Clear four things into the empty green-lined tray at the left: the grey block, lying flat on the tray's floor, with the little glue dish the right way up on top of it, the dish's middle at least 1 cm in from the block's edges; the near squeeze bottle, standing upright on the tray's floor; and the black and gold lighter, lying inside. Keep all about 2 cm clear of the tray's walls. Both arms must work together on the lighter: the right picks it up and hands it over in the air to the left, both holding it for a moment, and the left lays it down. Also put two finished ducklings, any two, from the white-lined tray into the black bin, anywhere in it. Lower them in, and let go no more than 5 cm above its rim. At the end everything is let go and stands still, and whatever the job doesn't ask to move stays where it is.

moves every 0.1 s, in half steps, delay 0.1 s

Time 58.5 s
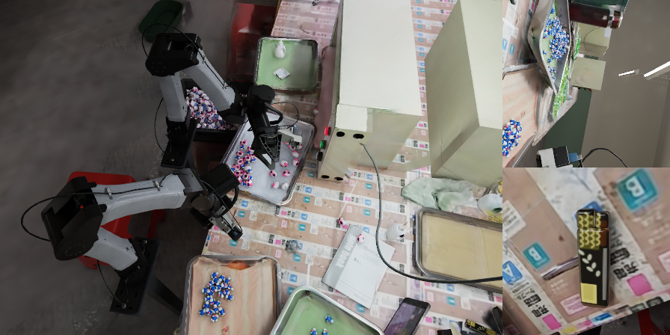C559 R476728347517597515429523433044 L516700371527509404518402496044

R496500495494500499500
R499498497
hold
hold
hold
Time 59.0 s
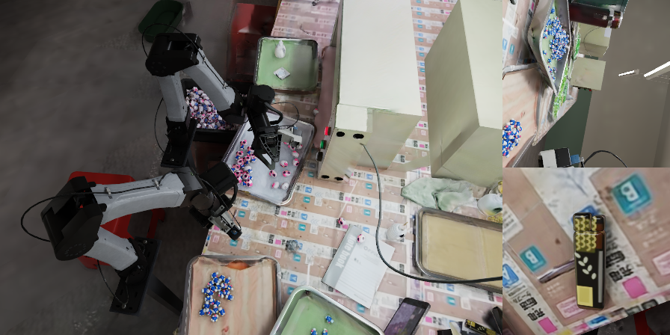C559 R476728346518598512430522432044 L516700371527509404518402496044

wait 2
R500518504497498505500
R503536506492498511500
R504552509488498518500
R504552509488498518500
R505544507490500515500
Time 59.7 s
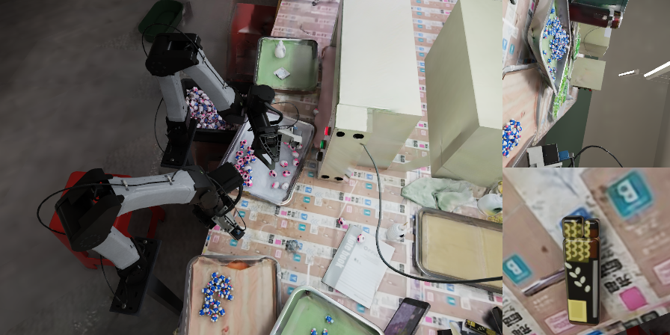C559 R476735347509599506429511431045 L516700371527509404518402496044

R505534507494500511500
R506528506496500507500
R504524505496500507500
R503522504496500507500
R503520504497500505500
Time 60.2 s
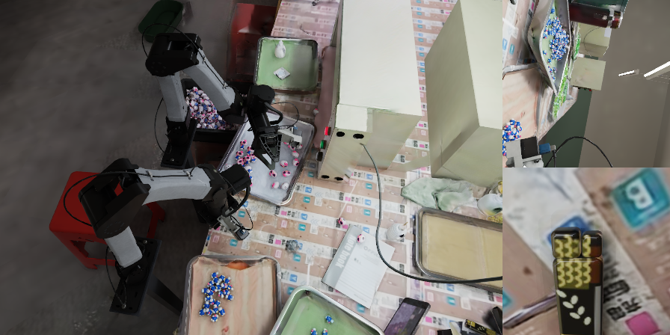C559 R477741348503600501428503430045 L516700371527509404518402496044

R501520503497500505500
R501520503
R501520503497500505500
R501516503
R501510503
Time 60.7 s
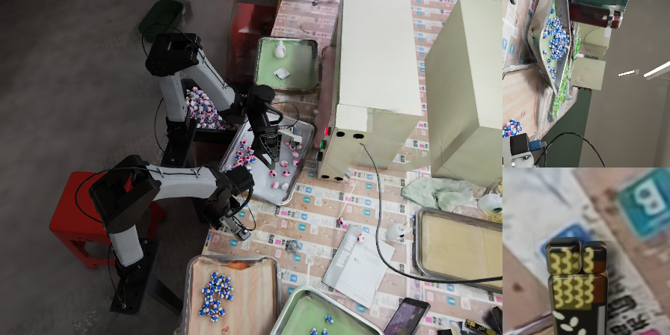C559 R477743348499600499428499430045 L516700371527509404518402496044

R497510501
R497510501
R497510501
R497510501499500502494
R497508501499500502494
R496508498499500502488
R493508496499500502488
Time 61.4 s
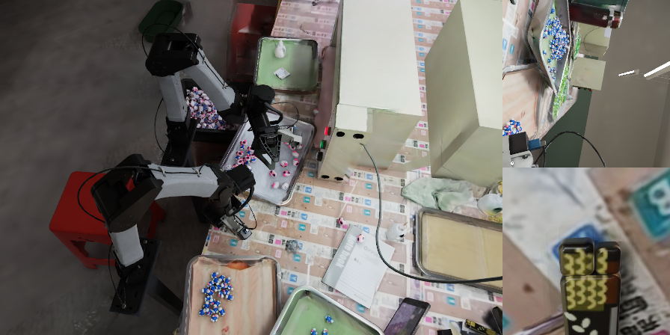C559 R478743349500600500428500430035 L516700371527509404518402496044

R492508493498500504488
R490508493498500504488
R490508493498500504488
R490508493498500504488
R490508493498500504494
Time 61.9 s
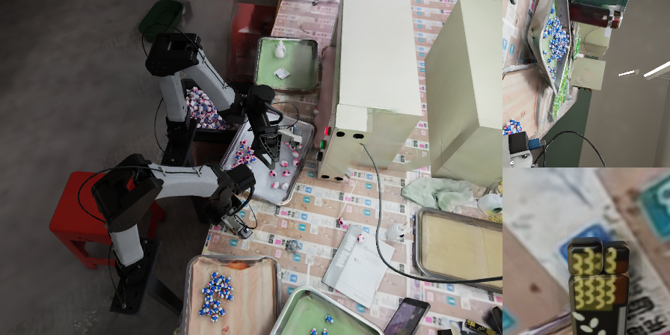C559 R478743349501600500428500430022 L516700371527509404518402496044

R490508493498500504494
R490508493498500504494
R490508493498500504504
R490508493
R490508493
R490508493
R490508493
R490508493
R490508493
R490492493503500499500
R490476493506500494500
R491454495517504486500
R496434498527510480500
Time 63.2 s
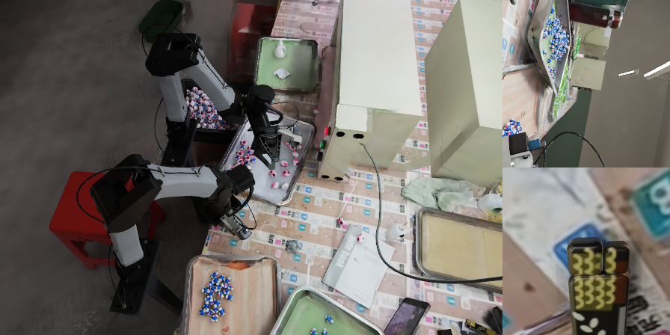C559 R477743348501600500428501430023 L516700371527509404518402496044

R510422507538514473500
R513426509544518474500
R513434505545518476500
R515438506546518477500
R520438509547512476500
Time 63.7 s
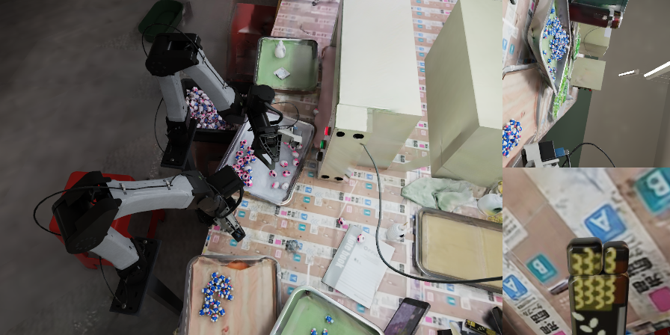C559 R479732349519596521426528439023 L516700371527509404518402496044

R520438509547510476500
R524442511546504475500
R527442513545500472500
R529446514545494472500
R529448514543490471500
